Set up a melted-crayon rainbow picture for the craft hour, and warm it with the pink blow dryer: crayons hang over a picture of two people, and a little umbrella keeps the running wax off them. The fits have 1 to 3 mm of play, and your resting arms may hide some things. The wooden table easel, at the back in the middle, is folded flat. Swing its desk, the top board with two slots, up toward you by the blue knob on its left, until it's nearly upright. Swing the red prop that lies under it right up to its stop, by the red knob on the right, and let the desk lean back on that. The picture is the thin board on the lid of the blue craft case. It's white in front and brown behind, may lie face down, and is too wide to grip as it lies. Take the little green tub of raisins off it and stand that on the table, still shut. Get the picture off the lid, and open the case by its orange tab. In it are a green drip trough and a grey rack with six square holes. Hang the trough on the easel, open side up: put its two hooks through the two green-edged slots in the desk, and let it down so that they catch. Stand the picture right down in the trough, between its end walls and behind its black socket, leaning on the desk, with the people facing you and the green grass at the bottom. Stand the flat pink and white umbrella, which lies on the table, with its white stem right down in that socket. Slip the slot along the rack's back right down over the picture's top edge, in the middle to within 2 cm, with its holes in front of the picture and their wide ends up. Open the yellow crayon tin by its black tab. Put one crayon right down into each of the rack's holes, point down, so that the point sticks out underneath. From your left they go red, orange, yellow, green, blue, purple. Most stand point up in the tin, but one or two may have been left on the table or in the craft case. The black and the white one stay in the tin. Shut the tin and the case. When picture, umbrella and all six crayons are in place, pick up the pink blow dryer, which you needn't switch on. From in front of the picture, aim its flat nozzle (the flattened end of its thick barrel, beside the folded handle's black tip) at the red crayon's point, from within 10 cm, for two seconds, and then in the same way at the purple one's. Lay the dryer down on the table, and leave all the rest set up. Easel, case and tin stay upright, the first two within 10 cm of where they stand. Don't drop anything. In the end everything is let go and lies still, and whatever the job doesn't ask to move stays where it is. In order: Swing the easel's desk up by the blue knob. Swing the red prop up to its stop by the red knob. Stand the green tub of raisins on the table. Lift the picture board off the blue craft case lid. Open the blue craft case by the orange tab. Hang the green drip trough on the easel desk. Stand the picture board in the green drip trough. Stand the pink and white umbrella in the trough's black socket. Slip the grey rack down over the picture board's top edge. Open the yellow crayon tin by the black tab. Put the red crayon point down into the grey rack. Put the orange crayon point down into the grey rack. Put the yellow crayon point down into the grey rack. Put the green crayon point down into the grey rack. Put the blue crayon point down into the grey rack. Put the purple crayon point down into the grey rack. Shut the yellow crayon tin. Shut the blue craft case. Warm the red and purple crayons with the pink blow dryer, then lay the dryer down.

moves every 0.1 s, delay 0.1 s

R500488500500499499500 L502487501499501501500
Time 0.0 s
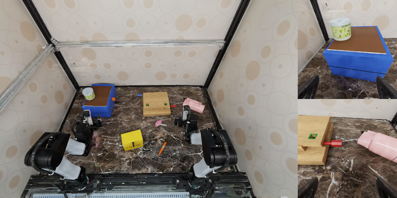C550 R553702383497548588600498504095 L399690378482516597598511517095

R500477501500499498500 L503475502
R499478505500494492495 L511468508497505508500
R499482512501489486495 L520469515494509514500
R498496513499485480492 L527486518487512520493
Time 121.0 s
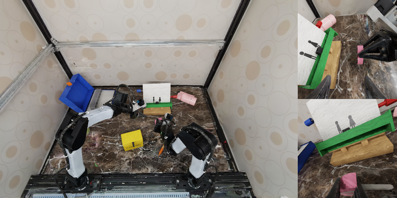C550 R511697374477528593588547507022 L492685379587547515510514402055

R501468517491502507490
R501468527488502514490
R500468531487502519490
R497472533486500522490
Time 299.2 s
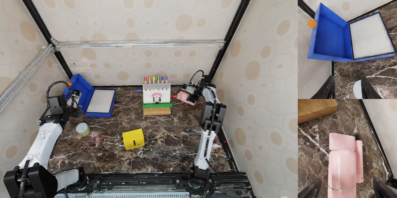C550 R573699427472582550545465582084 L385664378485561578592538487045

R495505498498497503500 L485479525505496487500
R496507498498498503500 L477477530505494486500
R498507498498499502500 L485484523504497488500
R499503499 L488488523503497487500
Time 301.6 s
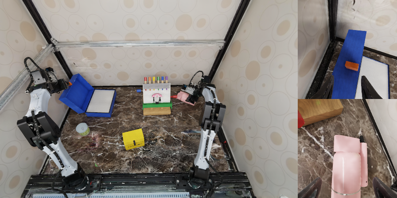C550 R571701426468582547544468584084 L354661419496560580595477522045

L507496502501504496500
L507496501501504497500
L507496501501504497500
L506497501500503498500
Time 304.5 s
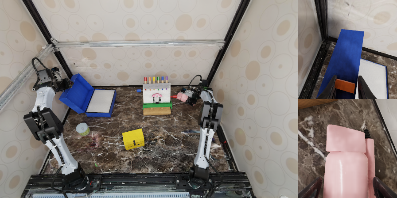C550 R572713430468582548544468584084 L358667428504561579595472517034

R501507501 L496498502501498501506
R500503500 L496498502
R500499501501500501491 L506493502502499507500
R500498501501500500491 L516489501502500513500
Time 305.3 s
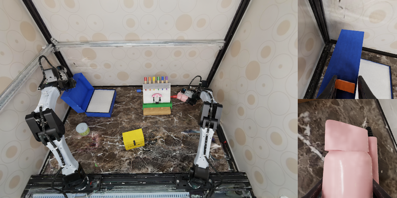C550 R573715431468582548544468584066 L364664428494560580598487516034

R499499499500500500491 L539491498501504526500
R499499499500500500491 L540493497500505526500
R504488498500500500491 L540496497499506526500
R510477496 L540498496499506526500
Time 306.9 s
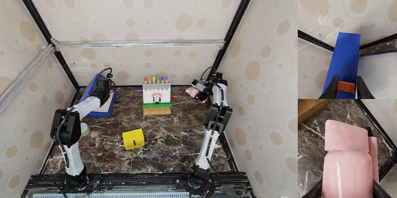C550 R585689420472585544566484573066 L407669428454534582569572508031

R492447473495523508490 L523536495491503524500
R484447469495524509490 L527541495489504525500
R477445469496524508490 L524542495489503525500
R477449475498519506490 L515533495490503521500
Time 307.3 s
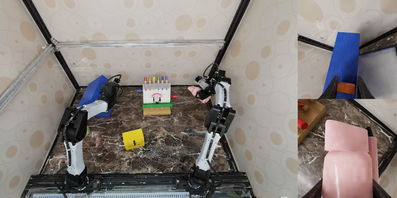C550 R584681413474587543581495559066 L414676427449526582553584506031

R469453479500516505490 L510528495491502519500
R464460480500514506490 L509526496492502518500
R461465476498514506490 L511528496491502518500
R471466484501511504490 L511528496491503515500
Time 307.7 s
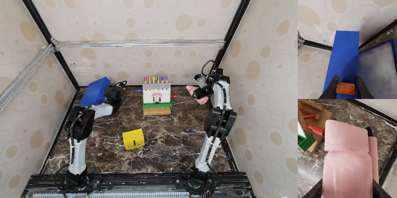C550 R575673406475588540589504546066 L417681427444519581539592506031

R471465485502510503490 L511530496490503516500
R469466483501510503490 L509530496490503516500
R463467479500511504490 L510532496490502518500
R469468483502509503490 L509530496490503515500
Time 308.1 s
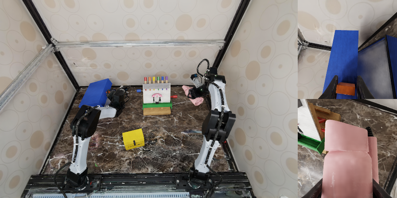C550 R565670401474589538592511538066 L420686427441513580528596504031

R468468482502509503490 L508530496490503516500
R469468481501509503490 L507529497490502517500
R465469478500510504490 L507531497491502518500
R471471482501508503490 L507529498490502516500
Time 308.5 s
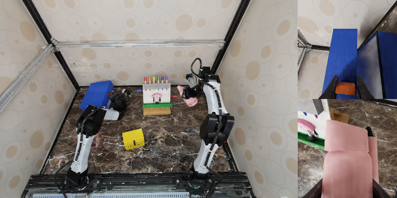C550 R553665396473590535594516530066 L421694426439507579515599502031

R469471480501508503490 L507526498491502515500
R470470480501509503490 L506522500492502515500
R465470477500509503490 L507522501493502516500
R472472480501507503490 L507520501493503514500
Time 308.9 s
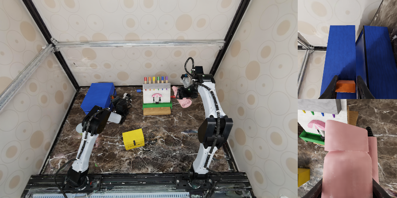C550 R544663392472590533595520525066 L422699425438504578505600499031

R471473480501507503490 L506514501493503511500
R471473481501509503490 L505505502494503508500
R466473479500509503490 L504504503494503506514
R472474483502507503490 L505505503494504505500
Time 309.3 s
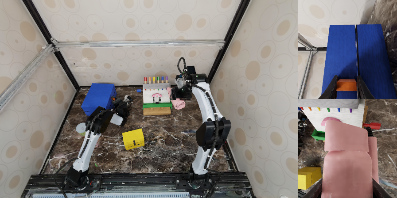C550 R531660386471591529595525518066 L422702425437500578498600499035

R470475485502508503490 L504507503493504505494
R469476488503509504490 L504508503494504504487
R464477488502511504490 L503508502494503503492
R470476491504508504490 L503507502495502502500
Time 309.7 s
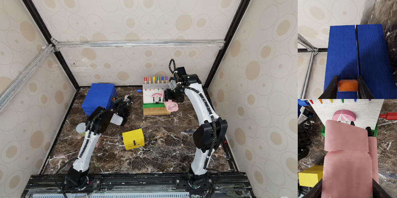C550 R522660382470592525595528513066 L423702425438500578496600496031

R469480495504509504490 L503505501497502501515
R469485500503510504490 L501503501498501501515
R463490503503512504490 L501501500500501500509
R469490505504509504490
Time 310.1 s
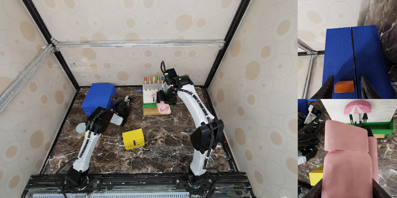C550 R511660378469592523595530506066 L423704426439502579494600493045

R467497509503510504490
R467500513503511504490
R462503515503513504490
R467499514504510504490
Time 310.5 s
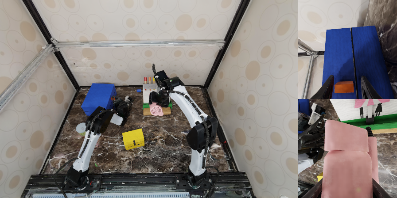C550 R501664378469593521595532498066 L423704426439502579494600492045

R469495512505510504490 L504500493
R473492513505510505490 L508499488
R475490514506510504490 L511498486
R476491514506508504490 L512494487
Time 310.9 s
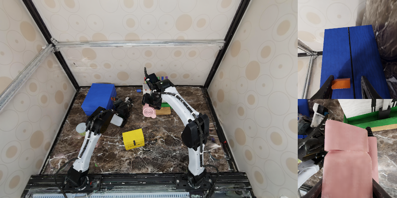C550 R492668378469593519594534489066 L424705424440502580493599492045

R483490511506506503490 L508494490
R490487510507505502490 L508494489
R495484510508504502490 L508494489
R496483510508503502490 L508494488
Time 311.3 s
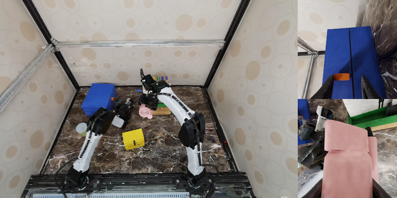C550 R488670379469593519593534485066 L427705422441501581494600494045

R496483510508502502490 L508494487
R496483509508501502490 L507490489
R496484508507501502490 L504486491502497499500
R497487505506500501490 L503484493502497498500
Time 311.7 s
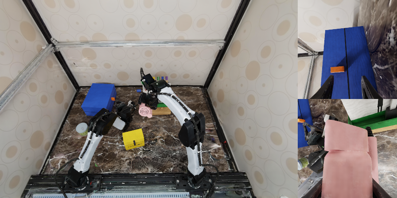C550 R487669380469592522592535484066 L430708418442503581492599491045

R498491502504500501490 L502483495503497498500
R500494501 L501482497503498498500
R501495500 L501480499504498497500
R502495499 L500480499504498497500
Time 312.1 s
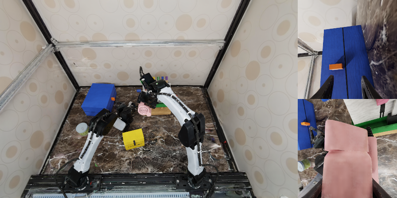C550 R486667381468591526592536485066 L430709417441503581491599489045

R502496499 L500479500504498497500
R502496499 L500480500504498497500
R502496499 L501481500504498497500
R501497499 L501488500503499498500
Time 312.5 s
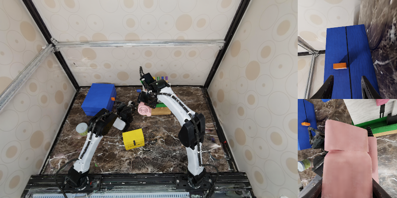C550 R486667381468591526592537486066 L430705417440503580493599491045

L501497499
L500503500
R501502500 L499503500
R500502499 L500503500
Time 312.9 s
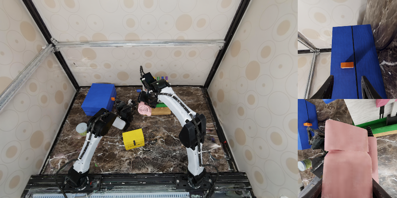C550 R486666381467591527592537486066 L431703417440502580494600493045

R500502499 L500503500
R500502499 L500503500
R500502500 L500503500
R500502499 L500503500
R500502499 L500503500
R500502499 L500503500
R500503500 L500503500
R499503500500501499490 L500503500
R499503500 L500502500
R500503500 L500502500
R500502501 L500502500
L500502500
L500502500
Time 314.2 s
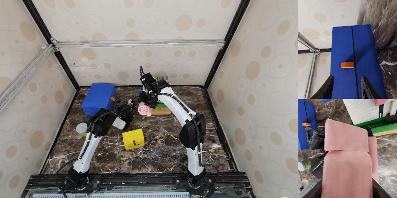C550 R487666381468591527592537485066 L430703417440502580494600493045

L500502500
L500502500
L500502500
hold
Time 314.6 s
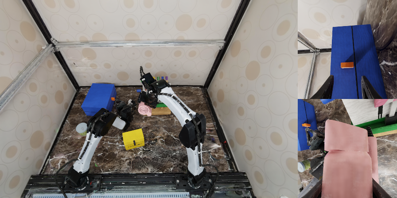C550 R487666381468591527592536485066 L430703417440502580494600493045

hold
hold
hold
hold
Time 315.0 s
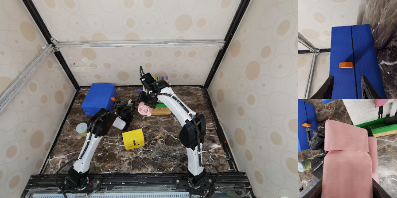C550 R487666381468591527592536485066 L430703417440502580494600493045

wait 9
R514500501
R528501502
R541500501
R550496502
R536491502502498501490
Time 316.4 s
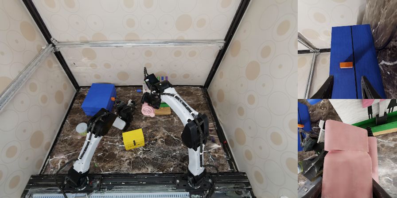C550 R494669382471592526592534482066 L430703417440502580494600493045

R532491500502496502490
R532495498501495502490
R525499495500495502490
R529498497500496501490
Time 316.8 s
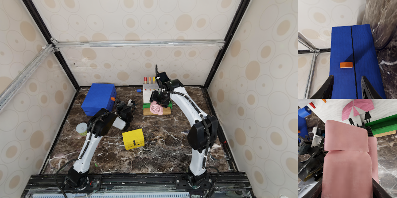C550 R506667383471591528592535482066 L430703417440502580494600493045

R526496498501496501490
R524496496500495502490
R520497495500496502490
R517498494500496502490
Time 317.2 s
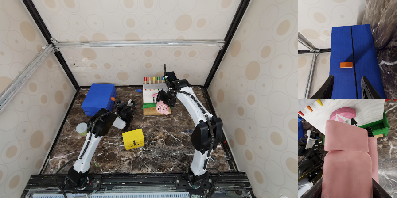C550 R515667385471591529592535482066 L430703417440502580494600493045

R513498493499496502490
R511498494499496502490
R510497495499496502490
R510498494499496502490
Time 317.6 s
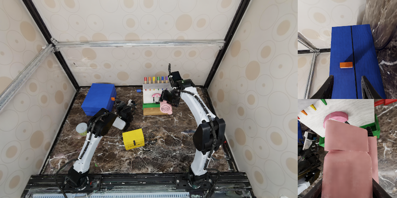C550 R520667385471591529592535483066 L430703417440502580494600493045

R509498492498496502490
R509498492498497502490
R508498491498497502490
R505498490498497502490
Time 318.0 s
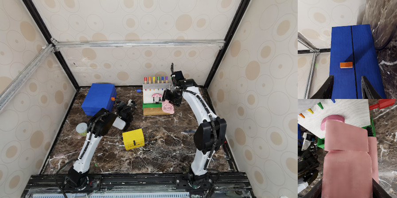C550 R523667386471591530592535483066 L430703417440502580494600493045

R503498490498497502490
R501499490498497502490
R500499490497497502490
R501500490497497502490
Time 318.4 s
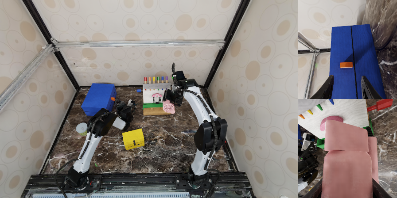C550 R524667386471591530592535484066 L430703417440502580494600493045

R501499491497498502490
R501499492498498502490
R500499494
R499500496
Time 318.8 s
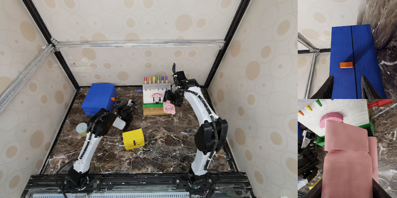C550 R524666384469591528592536485066 L430703417440502580494600493045

hold
hold
hold
hold
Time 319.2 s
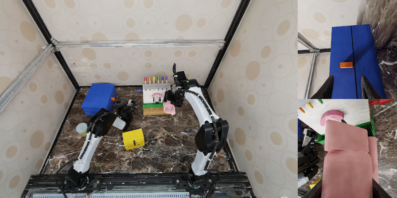C550 R524666383468591527592536485066 L430703417440502580494600493045

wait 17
R501507497500502493490
R501514492499503487490
R503525485500504480490
R504529481501504476490
R508530479504504476490
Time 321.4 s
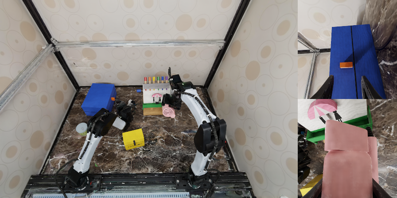C550 R523674379479595524596525485066 L430703417440502580494600493045

R512527483508504477490
R514523487510504479490
R513522489512504480490
R512523490513503480490
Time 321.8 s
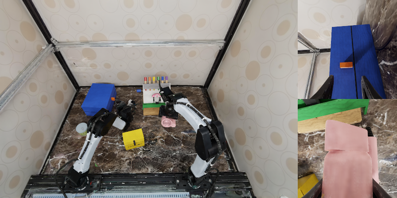C550 R523687370499597523599504486066 L430703417440502580494600493045

R511523490513502481490
R511522491515502479490
R512521492518501477490
R512517496520501477490
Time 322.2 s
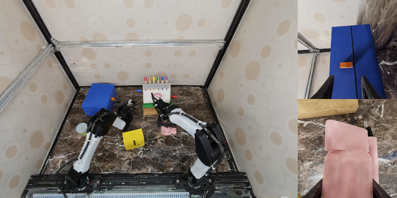C550 R524700361517594531598485490066 L430703417440502580494600493045

R513513500520502478490
R512506508519503483490
R512504511516504487490
R512508511512504489490
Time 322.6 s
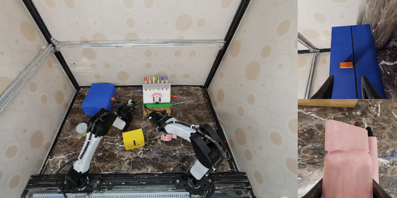C550 R524706358527587541596475490066 L430703417440502580494600493045

R512512508509504490490
R511514506506503490490
R511513504505503491490
R510509505505502492490
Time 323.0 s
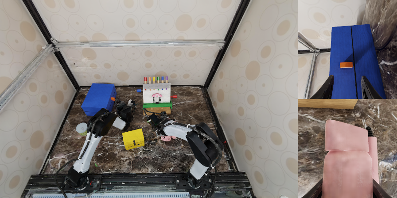C550 R524710359529584545596473488066 L430703417440502580494600493045

R510505504505502492490
R510504504504502492490
R511506503504502491490
R512508502503502491490
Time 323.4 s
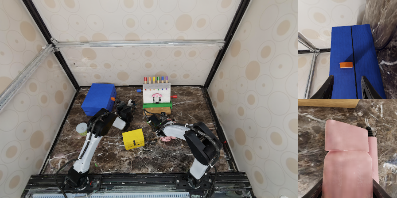C550 R524713360529584546596474487066 L430703417440502580494600493045

R513509501503502491490
R512506501503502491490
R511505500502502491490
R511505500501502492490
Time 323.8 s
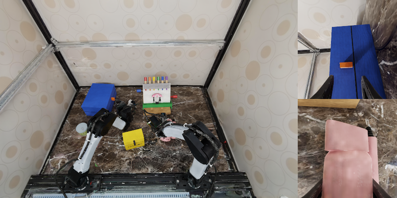C550 R524714361529583548596474487066 L430703417440502580494600493045

R511505500501502492490
R511505500501502492490
R511505499501502492490
R510504499500502493490
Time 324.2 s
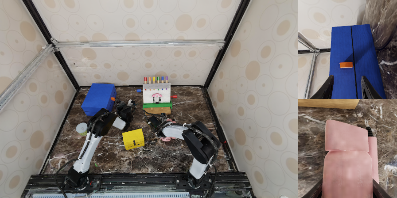C550 R524714361531582549595472486066 L430703417440502580494600493045

R508504498499502495490
R506503497499502497490
R505503496498501498490
R505504496498501498490
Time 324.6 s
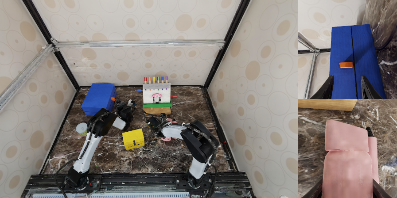C550 R525714361534580550594469485066 L430703417440502580494600493045

R504504496498500498490
R504504496498500498490
R504504496498500498490
R504503497
R503503497
